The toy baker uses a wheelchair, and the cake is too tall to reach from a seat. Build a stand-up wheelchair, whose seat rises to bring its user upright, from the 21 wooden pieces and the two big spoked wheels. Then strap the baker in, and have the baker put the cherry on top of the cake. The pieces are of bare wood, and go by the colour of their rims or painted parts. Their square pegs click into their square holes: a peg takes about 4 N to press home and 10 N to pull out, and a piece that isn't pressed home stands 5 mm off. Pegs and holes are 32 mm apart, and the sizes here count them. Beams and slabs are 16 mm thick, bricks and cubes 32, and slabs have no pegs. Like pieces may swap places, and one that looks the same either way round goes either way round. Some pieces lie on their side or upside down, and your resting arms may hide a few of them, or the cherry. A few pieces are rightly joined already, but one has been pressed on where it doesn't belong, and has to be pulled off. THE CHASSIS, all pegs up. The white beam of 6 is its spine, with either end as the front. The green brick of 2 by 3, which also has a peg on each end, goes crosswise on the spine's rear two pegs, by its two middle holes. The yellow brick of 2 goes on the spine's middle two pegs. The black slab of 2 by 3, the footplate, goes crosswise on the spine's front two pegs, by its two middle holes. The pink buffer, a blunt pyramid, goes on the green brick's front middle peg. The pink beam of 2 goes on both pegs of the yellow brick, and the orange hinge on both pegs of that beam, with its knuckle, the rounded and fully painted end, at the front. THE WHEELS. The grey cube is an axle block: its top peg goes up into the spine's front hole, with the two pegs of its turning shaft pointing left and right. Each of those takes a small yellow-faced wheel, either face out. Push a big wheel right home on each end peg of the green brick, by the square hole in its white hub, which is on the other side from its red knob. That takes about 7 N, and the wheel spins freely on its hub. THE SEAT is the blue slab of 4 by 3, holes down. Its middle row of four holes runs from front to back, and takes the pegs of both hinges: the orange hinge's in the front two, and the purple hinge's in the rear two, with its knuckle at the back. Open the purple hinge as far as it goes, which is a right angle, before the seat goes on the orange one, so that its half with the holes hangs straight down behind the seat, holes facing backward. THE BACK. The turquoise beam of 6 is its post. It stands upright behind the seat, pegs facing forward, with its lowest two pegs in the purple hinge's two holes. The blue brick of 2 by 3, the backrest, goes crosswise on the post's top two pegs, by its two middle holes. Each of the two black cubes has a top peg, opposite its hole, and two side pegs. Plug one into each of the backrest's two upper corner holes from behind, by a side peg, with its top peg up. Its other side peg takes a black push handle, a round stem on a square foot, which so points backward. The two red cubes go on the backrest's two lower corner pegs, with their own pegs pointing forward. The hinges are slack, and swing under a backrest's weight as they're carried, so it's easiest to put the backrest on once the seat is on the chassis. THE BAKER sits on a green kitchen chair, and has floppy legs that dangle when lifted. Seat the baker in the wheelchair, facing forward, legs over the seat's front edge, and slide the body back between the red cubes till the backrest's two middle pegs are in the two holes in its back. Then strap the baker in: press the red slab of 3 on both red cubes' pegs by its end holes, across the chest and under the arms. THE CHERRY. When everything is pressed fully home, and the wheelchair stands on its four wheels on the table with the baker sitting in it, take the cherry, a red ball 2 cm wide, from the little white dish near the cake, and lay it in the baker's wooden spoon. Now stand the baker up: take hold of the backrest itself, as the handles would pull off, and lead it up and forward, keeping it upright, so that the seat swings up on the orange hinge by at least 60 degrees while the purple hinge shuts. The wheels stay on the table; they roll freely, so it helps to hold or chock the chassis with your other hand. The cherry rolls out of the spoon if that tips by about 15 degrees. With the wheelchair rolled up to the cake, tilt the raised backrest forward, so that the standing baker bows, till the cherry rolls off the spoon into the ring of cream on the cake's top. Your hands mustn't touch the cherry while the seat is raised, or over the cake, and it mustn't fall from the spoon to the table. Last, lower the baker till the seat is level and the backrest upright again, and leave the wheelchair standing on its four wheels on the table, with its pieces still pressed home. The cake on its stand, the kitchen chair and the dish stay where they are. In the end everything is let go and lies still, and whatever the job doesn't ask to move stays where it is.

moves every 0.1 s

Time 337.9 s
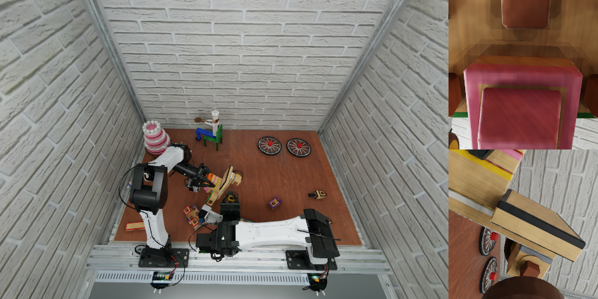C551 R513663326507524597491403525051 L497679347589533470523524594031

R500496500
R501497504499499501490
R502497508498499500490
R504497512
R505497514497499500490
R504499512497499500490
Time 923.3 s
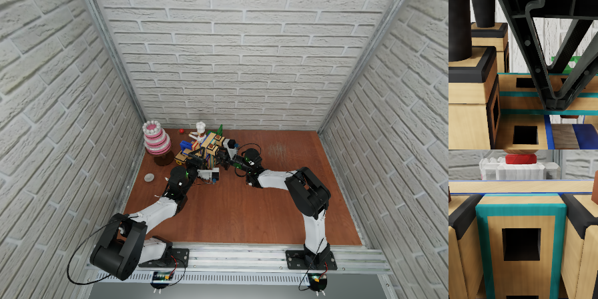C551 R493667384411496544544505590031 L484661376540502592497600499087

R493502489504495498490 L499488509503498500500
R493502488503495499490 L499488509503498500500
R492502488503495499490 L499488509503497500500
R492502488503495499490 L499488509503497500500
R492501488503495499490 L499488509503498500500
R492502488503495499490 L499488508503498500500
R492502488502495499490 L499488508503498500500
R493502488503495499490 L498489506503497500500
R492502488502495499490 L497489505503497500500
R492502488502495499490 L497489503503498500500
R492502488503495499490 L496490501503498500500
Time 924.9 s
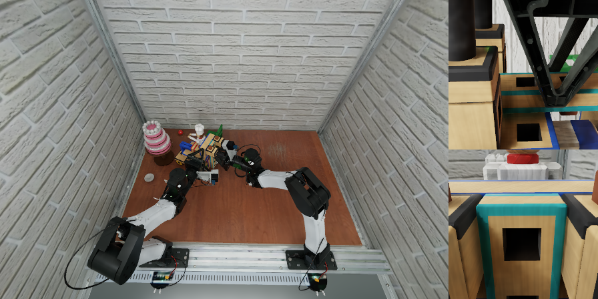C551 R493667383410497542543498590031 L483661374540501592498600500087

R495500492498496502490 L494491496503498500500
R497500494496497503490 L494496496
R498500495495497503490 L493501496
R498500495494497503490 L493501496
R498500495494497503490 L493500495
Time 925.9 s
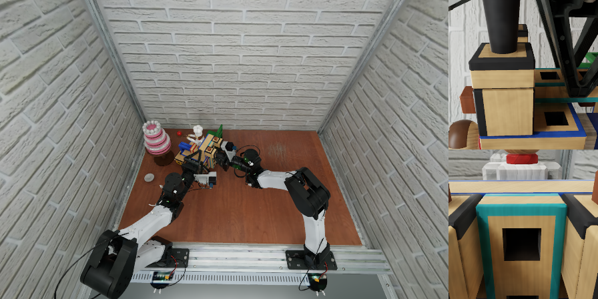C551 R492667382409497542542495591031 L482657369540497592499600504087

R498500496494497503490 L493505496497498502500
R498501496494498503490 L494506496497498502500
R498500496494498503490 L494508497497498503500
R498501496494498503490 L494507497497498503500
R498501496494498503490 L494507498497498503500
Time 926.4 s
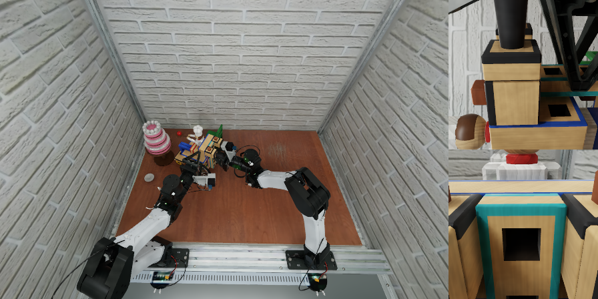C551 R492667382409497542542495591031 L481657367540497592499600504087

R498501496494498503490 L495507499497498502500
R498501496494498503490 L495508501497498502500
R498501496494498503490 L495509502497498503500
R498501496495498503490 L495508502497498503500
R498500496495498503490 L496507502498498502500
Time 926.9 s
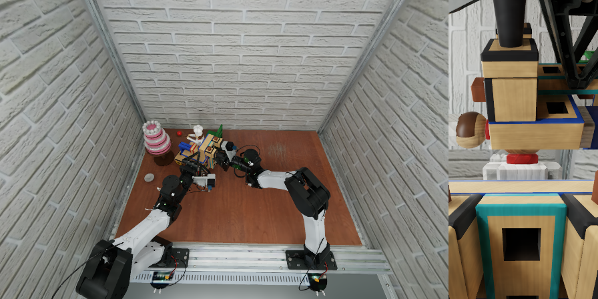C551 R492667382409497542542497591031 L481657366540497592499600503087

R498500496496498502490 L496506502498498502500
R498501496496498502490 L496506502498498502500
R498501496496498502490 L496505502498498502500
R498501496496498502490 L496505502498498502500
R498501496496498502490 L496505502498498502500
R498501496496498502490 L495505502498498502500
R498501496496498502490 L495505502498498502500
R498501496497498502490 L496505502499498502500
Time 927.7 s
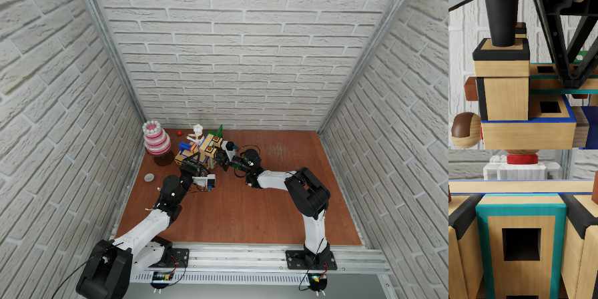C551 R492667382409497542542499591031 L480658366540498592499600502087

R498501496497498501490 L497504502
R498501497 L497503501
R498500497 L497503502
R498500497 L497503502
R498500497 L497503502
R498500497 L497503502
R498500497 L497503502
R498500497 L496503502
R498500497 L496503502
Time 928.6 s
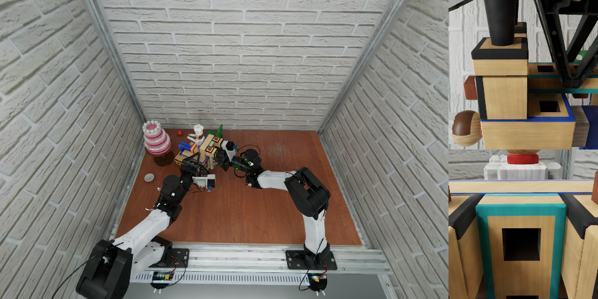C551 R492667382409497542542500591031 L480658366540498592498600502087

R498500497 L497503502
R498500497 L498502501
R498500497 L498502502
R499500497 L497502502
R499500498 L497503502
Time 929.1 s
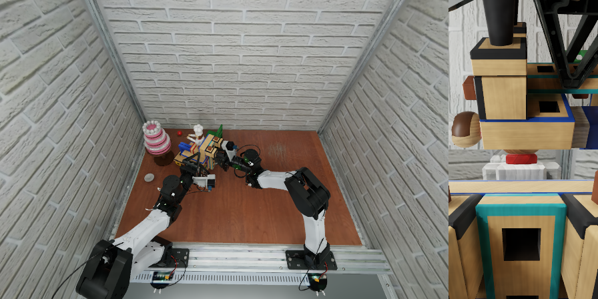C551 R492667382409497541541501591031 L480658366540498592498600503087

R499500498 L497502502
R499500498 L498502501
L498502501
L498502502
L497502502
R500500500 L497502502
L497502502
R500500501 L498502501
R500500502500498500490 L498502501
R501500502 L498502502
R501500503501497500490 L497502502
R501500505 L497502502
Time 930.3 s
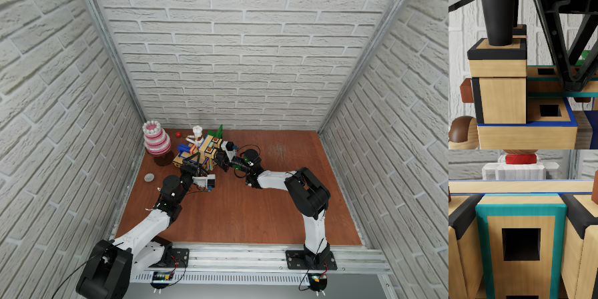C551 R491667380408497538538501593031 L480658366540498592498600503087

R502500508501498500490 L498502502
R503500510501498500490 L498502501
R503500512 L498502501
R503500514501499500490 L497503502
R504500514 L497502502
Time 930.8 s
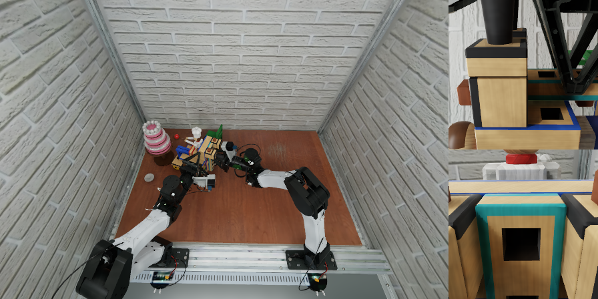C551 R491667379406497533533501594031 L480658366540498592498600503087

R504500514500500500490 L497503502
R504500514 L498502501
R504500514 L498502501
R504500514 L498502502
R505500514 L497502502
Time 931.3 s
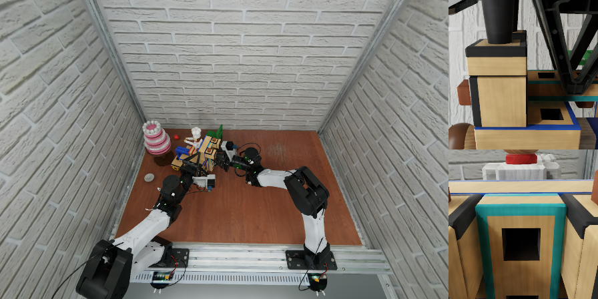C551 R491667379405497531531501595031 L480658366540498592498600503087

R505499514 L497502502
R505500514501503500490 L498502502
R505500514501503500490 L498502501
R505500514501503500490 L498502501
R505500514501503500490 L497502502
R505500514501503500490 L497502502
R505499514501504500490 L497502502
R505500513500505500490 L498502501
R505500512500505500490 L498502501
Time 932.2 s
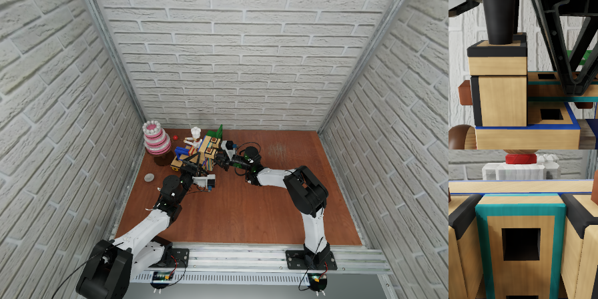C551 R490667380404497529529501596031 L480658366540498592498600503087

R505499512500505500490 L498502501
R505499512500505500490 L497502502
R505499511501505500490 L497502502
R505500511501505500490 L498502501
R505500511501505500490 L498502501
R505500511501505500490 L498502501
R505500511501505500490 L498502501
R505500511501505500490 L498502501
R505499511501505500490 L498502501
R505500510501505500490 L498502501
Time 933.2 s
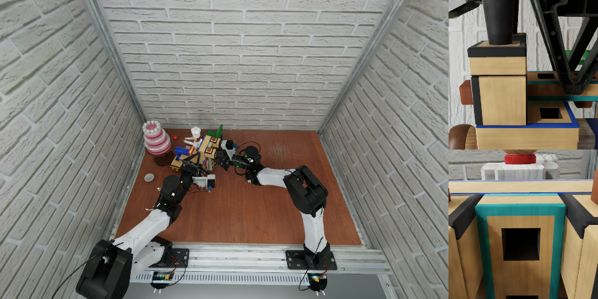C551 R490667380404497529529501596031 L480658366540499592497600503087

R505500509501505500490 L499502501
R505500509501505500490 L499502501
R505500509501505500490 L499502501
R505500509501505500490
R505499509501505500490
R504500508500505500490
R503499507501504500490
R503500506501504500490
R503499506501504500490
R503500506500504500490
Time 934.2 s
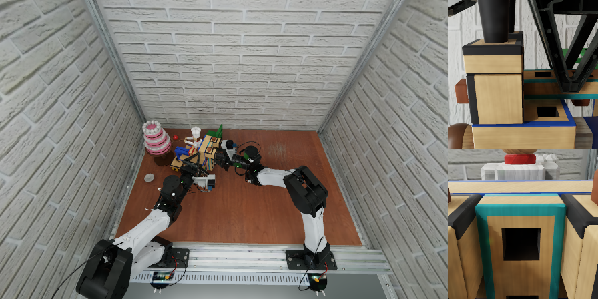C551 R490667380404497529529501596031 L480658366539499592497600502087

R503500506500505500490
R503500506501505500490
R503500506501506500490
R504500507500506500490
R504500507500507500490
R504500507500508500490
R504500507500508500490
R503500506500509500490
R503500506500509500490
R504500505500509500490
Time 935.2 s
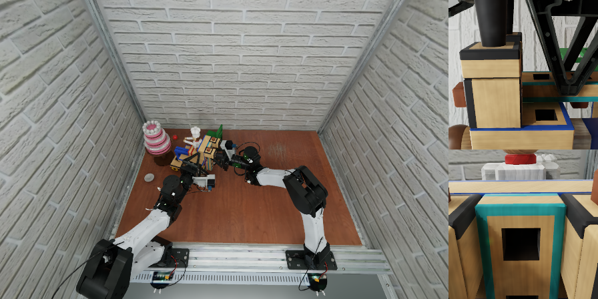C551 R490667380405497530530501595031 L480659366539499592497600502087

R504500505500509500490
R505500505500509500490
R505500504500509500490
R505500504501509500490
R506500504500509500490
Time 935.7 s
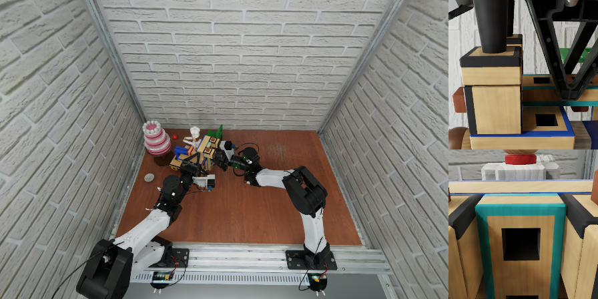C551 R489667380405496532532501595031 L480659366539499592497600502087

R506500503500509500490
R506500503500508500490
R506500503500508500490
R507500504500507499490
R507500504500507499490
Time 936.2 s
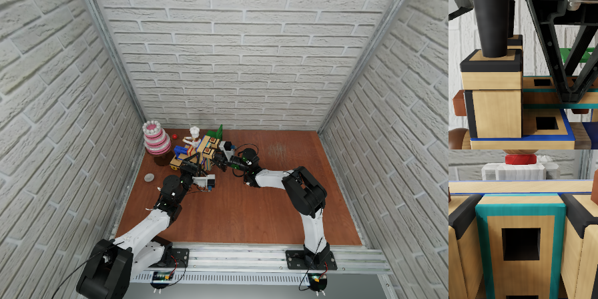C551 R489667380406496533533501594031 L480659366539499592497600502087

R507500503500507499490
R507500503500507499490
R507500503500507499490
R507500503500507499490
R508500504500507499490
R507500504500506499490
R506500504500505499490
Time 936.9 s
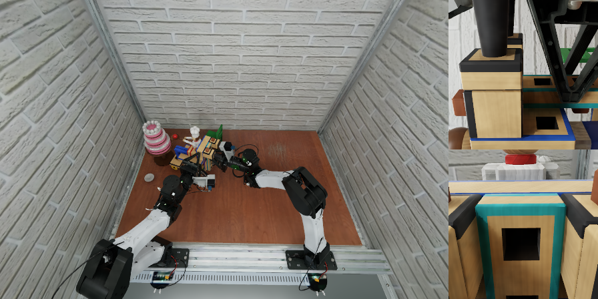C551 R489667380406496535535501594031 L480659366539499592497600502087

R506500504500505499490
R506500504500505499490
R506500504500505499490
R506500504500505499490
R506500504500505499490
R505500505500504499490
R504500505500504499490
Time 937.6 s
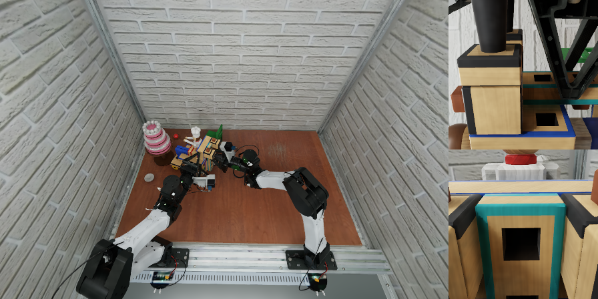C551 R490667379407496536536502593031 L480659366539499592497600502087

R503500505501503499490
R503500505501503499490
R503500505500503499490
R502500504500503499490
R502500504500503499490
R503500505500503499490
R503500505500503499490
R503500505500503499490
R502500504500503499490
R502500504500503499490 L500498500
R503500505501503500490 L500497501
R503500505501503500490 L499496502
R503500505500503499490 L499495504
R502500504500503499490 L499494506
R503500504500503499490 L500494507
R503500505500503499490 L501492509
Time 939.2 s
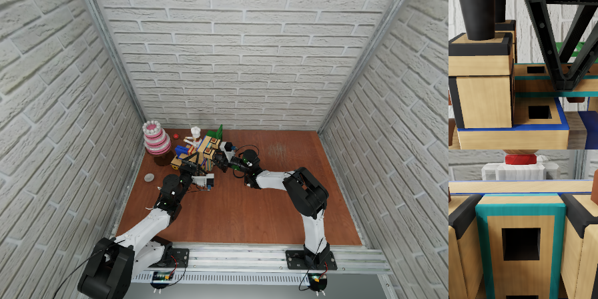C551 R490667379407496536536502593031 L478660368537501593496600500087

R503500505500503499490 L503489510
R502500505500503499490 L504488507
R502500504500503499490 L505486507502502499500
R503500505501503500490 L506485508502501499500
R503500505501503499490 L506486507
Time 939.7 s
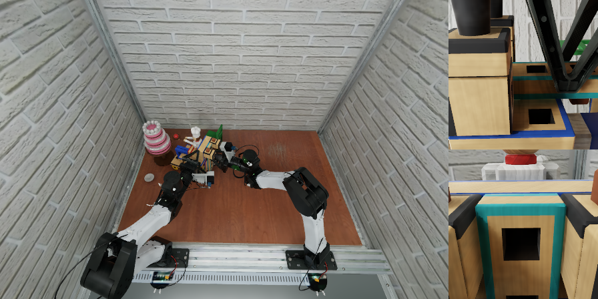C551 R490667379407496536536502593031 L479660371537502593496600499087

R503500505500503499490 L506489508
R502500504500503499490 L506491508
R502500504500503500490 L506490508
R503500505500503499490 L506487509503501499500
R503500505500503499490 L505485509504500499500
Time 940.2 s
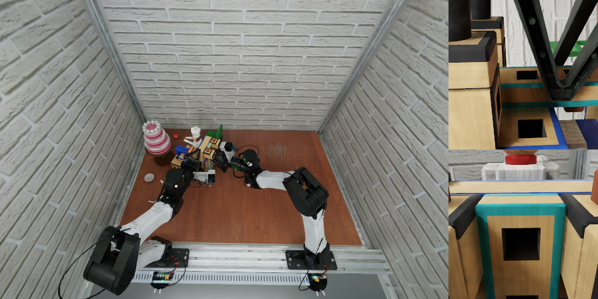C551 R490667379407496536536502593031 L479661373537505593495600497087

R503500505500503499490 L505484508504500498500
R502500504501503500490 L505485508504500498500
R502500504500503499490 L506485509504500499500
R503500505500503499490 L506485508504501499500
R503500505500503499490 L506485508504501499500
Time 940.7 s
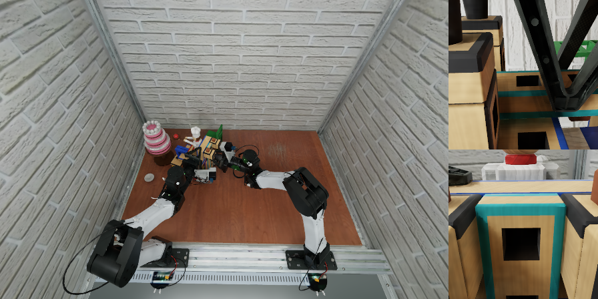C551 R490667379407496536536502593031 L480661376536505593495600497087

R503500505500503499490 L506486507504501499500
R502500504500503499490 L506487508504500499500
R503500505501503499490 L506487507504500499500
R502500504500503499490 L506486505504501498500
R502500504 L506486504504501499500
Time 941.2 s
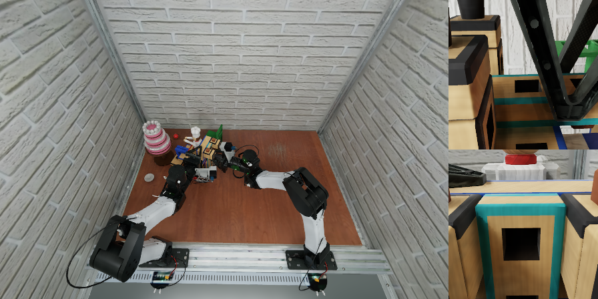C551 R489667379407496536536501593031 L480662377536504593495600497087

R502500503 L506486503504501499500
R502500504 L506486503504501499500
R502500504 L506486502504501499500
R502500503 L506486502503501499500
R502500503 L506486502503501499500
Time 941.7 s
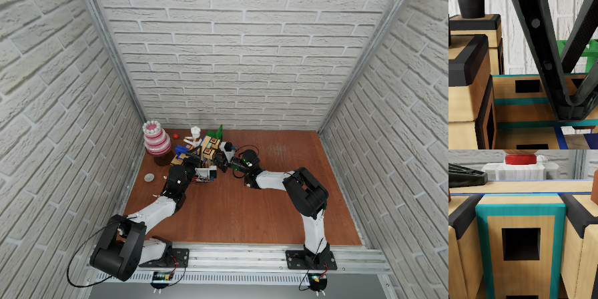C551 R489667379407496537537501593031 L480661378535504593495600498087

R502500503 L506486502503501499500
R502500504 L506487502503502499500
R502500504 L506488501503502499500
R502500503 L506488501503502499500
R502500503 L506488501503501499500
R502500503 L506488502503501499500
R502500503 L505488502503501499500
R502500503 L506488501503502499500
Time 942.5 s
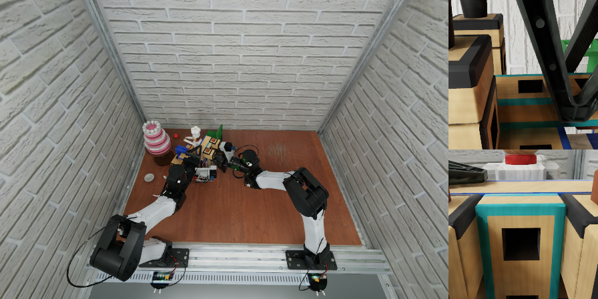C551 R489667379407497537537502593031 L480661378535504593495600498087

R502500503 L506488501503502499500
R502500503 L506488501503501499500
R502500503 L506488502503501499500
R501500502 L506488501503501499500
R501500502 L506488501503502499500
R501500503 L506488501503502499500
R502500503 L506488501503502499500
R501500503 L506488502503501499500
R501500502 L505488502503501499500
R501500503 L505489501503501499500
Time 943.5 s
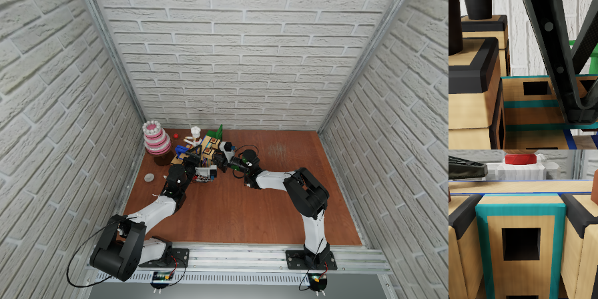C551 R489667379407497537537502593031 L481660378535503593496600498087

R502500503 L505491501
R502500503 L505491501
R501500502 L505491501
R501500503 L505492501
R502500503 L505492501
R501500502 L505492501
R501500503 L505492501
R502500503 L505492501
R501500502 L504493501
R501500502 L502495501
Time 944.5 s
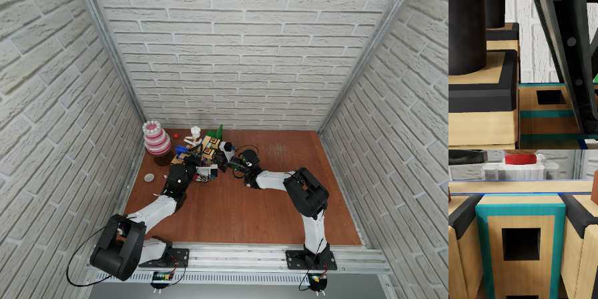C551 R489667379407497537537502593031 L482658378537501593496600500087

R501500502 L500497500
R502500503
R501500502
R501500502
R501500503
R501500502
R501500502
R502500503
R502500503
R501500502
R501500502 L500501500
R501500501501502501490 L500502500
hold
R501500501501503501490
hold
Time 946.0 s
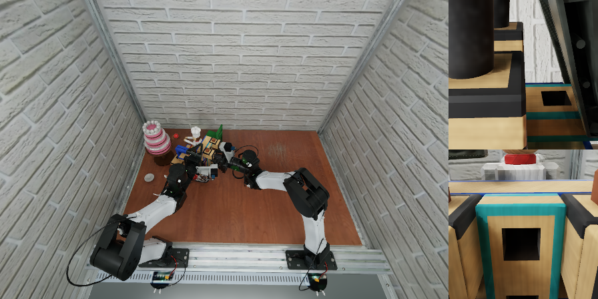C551 R489667379408497539539502592031 L482658378537501593496600501087

hold
hold
hold
L500502500500500500460
L500502500499500500460
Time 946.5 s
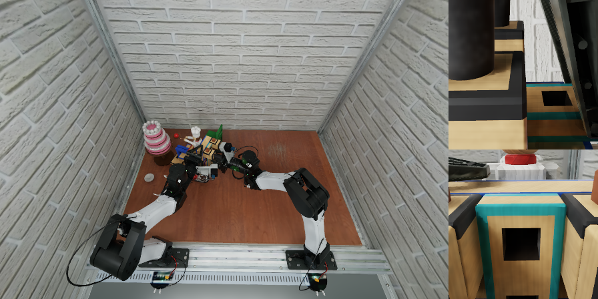C551 R489667379408496539539501592031 L482658378537501593496600501066

L500503500499500500460
L500500499500500500460
L500500499500500500460
L500500499500500500460
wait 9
R499503499499498499490
R498506497498497499490
R497507496498497498490
R496509494498496498490
R495511493497495497490
R494513491496495497490
R494514490496494497490
R493516489495494496490
R493516489495494496490
R493516489495494496490
R493516489495494496490
R493516489495494496490
R494516490495494496490
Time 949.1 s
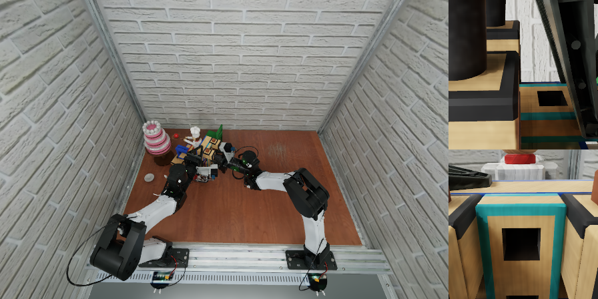C551 R489667379408496539539501592031 L482659378536501593496600500063

R494515490496494497490
R494515490496494497490
R494515490496494497490
R494515490496494497490
R494515490496494497490
R495515492496495497490
R496515493496496496490
R497514493496496496490
R497514494496496496490
R497514494496496496490
R497514494496496496490
R497514494496496496490
R497514494496496496490
R497514494496496496490
R497514494496496496490
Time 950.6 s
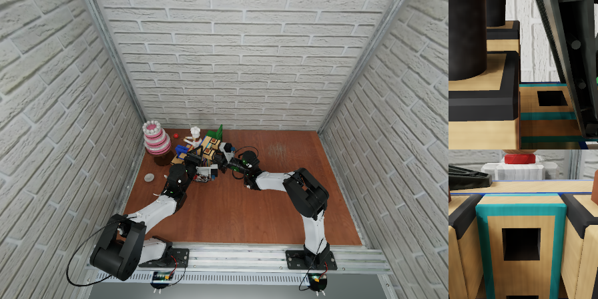C551 R489667379408496539539501592031 L482659378536501593496600500063

R497514494496496497490
R497513494496497497490
R497512494496497497490
R497512494496497497490
R497512494497497497490
R497512494497497497490
R497512494497497497490
R497512494497497497490
R497512494497497497490
R497512495497497497520
R497512494497497497520
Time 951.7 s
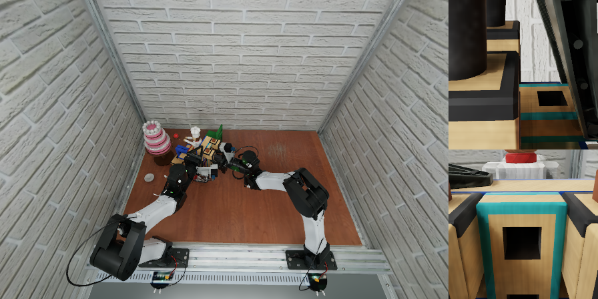C551 R489670378407499536536503593041 L482659378536501593496600500063

R497511495497497497518
R500494501
R501480502505503505500
R501478503505503506500
R501478503505503506500
R512477498505503506500
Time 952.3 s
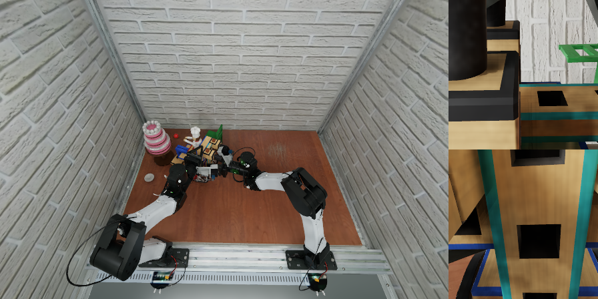C551 R489677377406507533534506594050 L482659378536501593496600500063

R524477494505503506500
R536475488506504506500
R541459487509504509500
R536442495514506512500
R539434501516508514500
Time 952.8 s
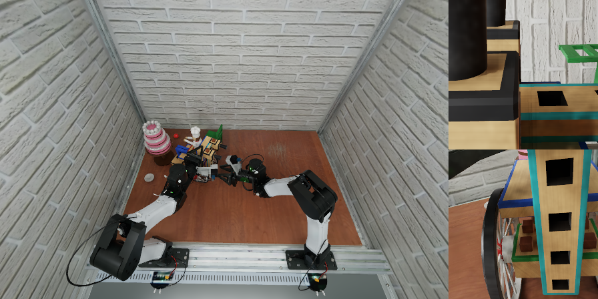C551 R501685368406515529531513594050 L482659378536501593496600500063

R541437502516509512500
R537444501514509511500
R538443506512513508500
R541444509509517505500
R546448509506521502500
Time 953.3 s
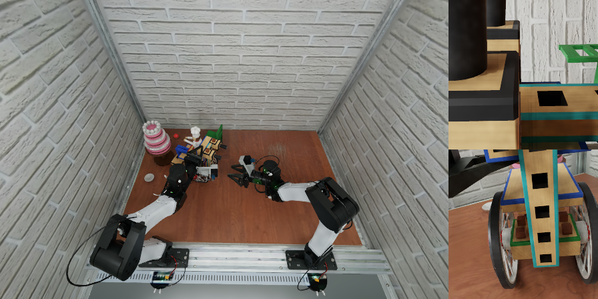C551 R514679364407515535537513592050 L482659378536501593496600500063

R549455511503523499500
R551465511501525497500
R553475510499526495500
R555477510499526495500
R556475510500526495500
